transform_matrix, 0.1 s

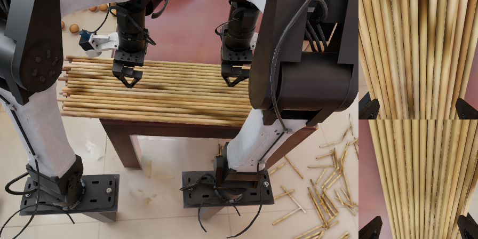R 280 -207 105, 1 -6 -100, -99 10 -2, 94. L 293 43 85, -3 10 -99, 99 -11 -4, 93. Camera -124 -36 608, 46 -6 -89, -5 -100 4
right matrix: -0.100 -0.995 0.013 0.280 -0.993 0.099 -0.060 -0.207 0.058 -0.018 -0.998 0.105; gripper: 0.094
left matrix: 0.113 0.993 -0.033 0.293 0.989 -0.109 0.105 0.043 0.101 -0.044 -0.994 0.085; gripper: 0.093

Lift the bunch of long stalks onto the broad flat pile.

right matrix: -0.074 -0.997 -0.033 0.265 -0.995 0.076 -0.061 -0.239 0.064 0.028 -0.998 0.154; gripper: 0.095
left matrix: 0.121 0.992 -0.020 0.292 0.990 -0.119 0.081 0.071 0.078 -0.029 -0.996 0.152; gripper: 0.094
